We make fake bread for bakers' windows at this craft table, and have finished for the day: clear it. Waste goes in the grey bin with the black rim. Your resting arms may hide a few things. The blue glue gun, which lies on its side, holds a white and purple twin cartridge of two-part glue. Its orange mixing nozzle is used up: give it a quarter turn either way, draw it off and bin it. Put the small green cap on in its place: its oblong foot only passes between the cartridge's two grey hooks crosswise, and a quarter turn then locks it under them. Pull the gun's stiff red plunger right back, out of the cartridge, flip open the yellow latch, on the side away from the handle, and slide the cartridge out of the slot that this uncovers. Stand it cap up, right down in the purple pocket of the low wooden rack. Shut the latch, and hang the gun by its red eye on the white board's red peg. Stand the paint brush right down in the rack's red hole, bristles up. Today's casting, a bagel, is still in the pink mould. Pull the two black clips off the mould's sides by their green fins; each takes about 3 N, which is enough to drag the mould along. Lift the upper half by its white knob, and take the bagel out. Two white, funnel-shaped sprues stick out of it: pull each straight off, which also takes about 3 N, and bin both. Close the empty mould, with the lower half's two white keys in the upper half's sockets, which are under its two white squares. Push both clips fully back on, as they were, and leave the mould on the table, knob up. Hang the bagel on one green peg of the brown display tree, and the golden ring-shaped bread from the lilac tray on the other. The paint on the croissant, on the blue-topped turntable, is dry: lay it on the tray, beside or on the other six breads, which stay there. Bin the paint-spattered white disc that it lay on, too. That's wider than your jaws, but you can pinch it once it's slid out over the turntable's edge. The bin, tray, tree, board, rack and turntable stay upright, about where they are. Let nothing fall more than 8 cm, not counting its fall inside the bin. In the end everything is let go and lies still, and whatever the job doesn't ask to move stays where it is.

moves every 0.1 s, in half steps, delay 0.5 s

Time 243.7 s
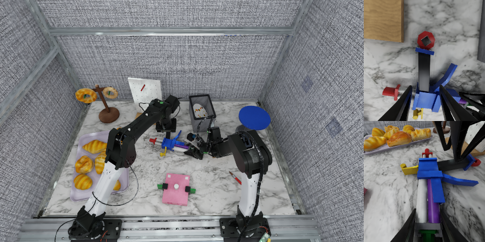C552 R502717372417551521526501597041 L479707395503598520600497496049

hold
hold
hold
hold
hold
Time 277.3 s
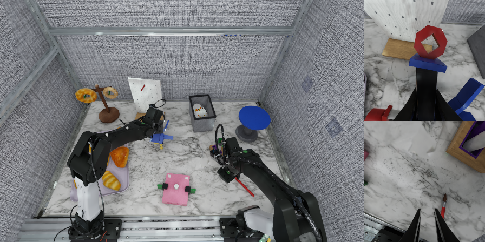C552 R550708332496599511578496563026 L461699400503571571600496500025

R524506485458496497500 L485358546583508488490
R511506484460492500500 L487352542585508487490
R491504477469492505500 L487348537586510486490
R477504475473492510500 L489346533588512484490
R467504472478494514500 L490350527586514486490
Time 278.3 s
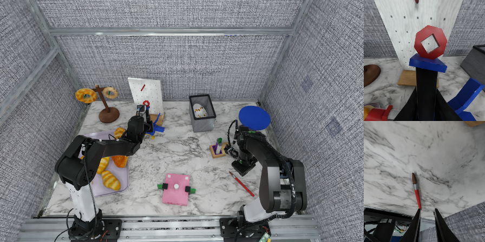C552 R570708334515598486580496560026 L450684407510523597600497491025

R476502488492500513500 L503428518548508494490
R484500495496500508500 L504426522548508494490
R490502497 L505426526544506495490
R494500499 L511418524540506493490
R500500500 L514416522540506493490
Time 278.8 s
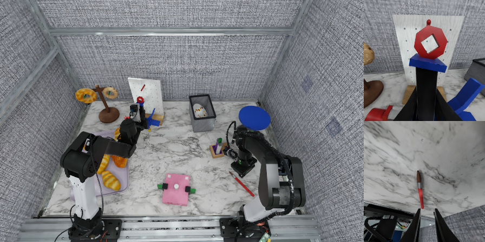C552 R568709331513597480579502561026 L444681411511504599599499489025

L515420521537508493490
L514430522534506492490
L511436519531506495490
L510436513531506495490
L510436507531506495490
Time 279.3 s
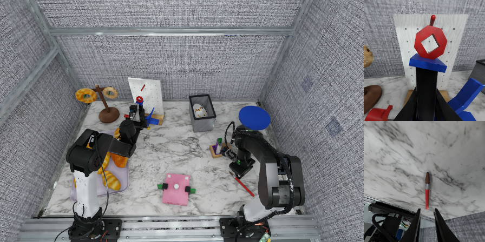C552 R565709331509597478579507561026 L443682415512498599599500488025

L509438506530504493490
L511438504530504493490
L511436504530504493490
L510438503528504494490
L506442498526504495490
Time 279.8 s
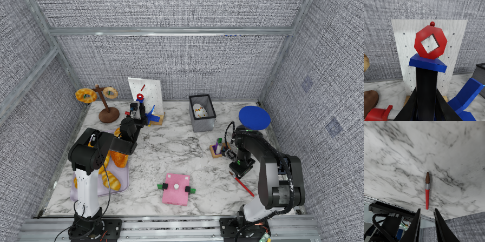C552 R565709331509597478579507561026 L444681417513496599599500487025

L505452496522502496490
L502464493516502495490
L501474494512500496490
L500482497508500497490
L500490497
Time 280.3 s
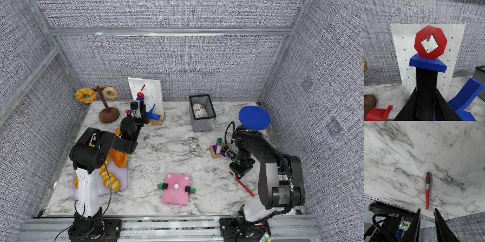C552 R565709331509597478579507561026 L445678419514492599599500486025

hold
hold
hold
L498504501
L498504501
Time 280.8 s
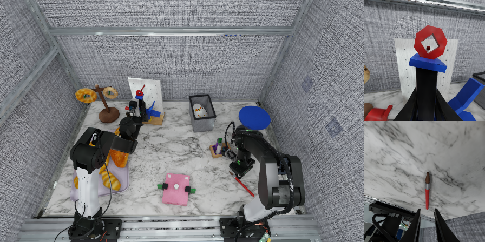C552 R565709331509597478579507561026 L445673418515483597599499485025

L498504501
L498504501
L500504500
L500504500
hold
L498504501
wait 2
L502506506
L501508512498500504490
L500510517
L503512520496500505490
L501512514496500505490
L499508508
L498506511
L499506516
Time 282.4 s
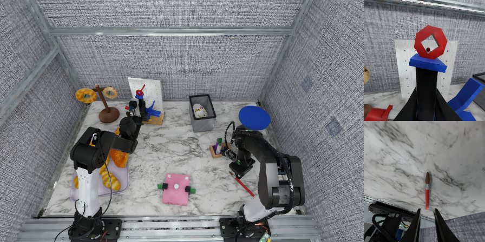C552 R565709331509597478579507561026 L445673419515483597599499485025

L500504520
L500508520
L499510523
L500510527
L501510532
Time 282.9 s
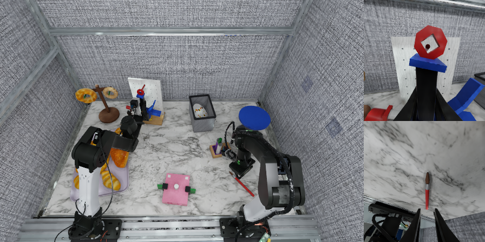C552 R565709331509597478579507561026 L446674421515484598599500485025

L501510532
L501508524
L500510520
L500510520
L500510520
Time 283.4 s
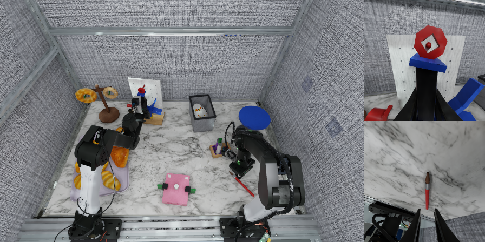C552 R565709331509597478579507561026 L447675425514484598599500485025

L498508517
L498512511
L499516508
L498516507
L498512504
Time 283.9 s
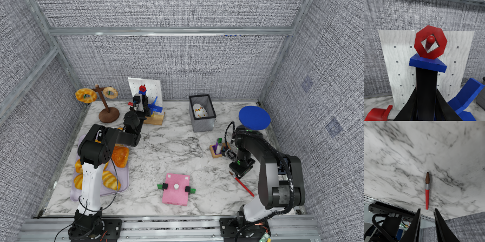C552 R565709331509597478579507561026 L447676430514484598599500485025

L500510503
L500510503
L500510503
L500510503
L500508500
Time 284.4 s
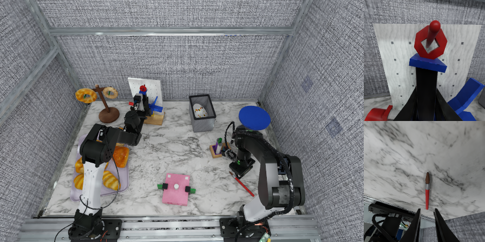C552 R565709331509597478579507561026 L447677431514485598599500486025

L502508499
L502508499
L502506499
L502506499
L502508499
L504506499
